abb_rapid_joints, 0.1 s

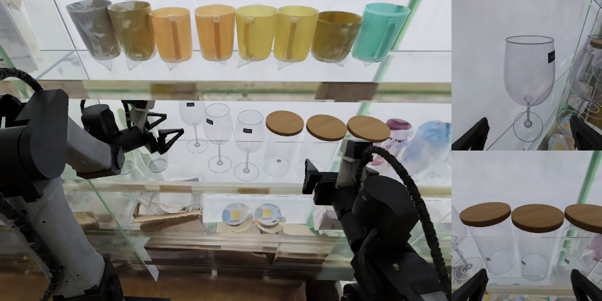R joints 11 23 5 10 10 2, 267 -210 132, 99 1 -13, 1 -100 -1, 93. L joints 13 104 42 51 61 9, 427 178 115, 66 -74 -10, -74 -67 2, 90. Camera -88 0 513, 72 4 -69, 4 -100 -1
T_ROB_R: MoveAbsJ [11.0,23.1,5.2,10.5,10.2,1.8], vmax, fine, tool0;
T_ROB_R: g_MoveTo 92.5;
T_ROB_L: MoveAbsJ [13.3,103.8,41.6,50.9,60.6,9.0], vmax, fine, tool0;
T_ROB_L: g_MoveTo 90.4;

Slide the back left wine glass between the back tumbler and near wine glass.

T_ROB_R: g_MoveTo 93.2;
T_ROB_L: MoveAbsJ [13.1,103.7,41.7,50.9,60.2,9.1], vmax, fine, tool0;
T_ROB_L: g_MoveTo 90.7;
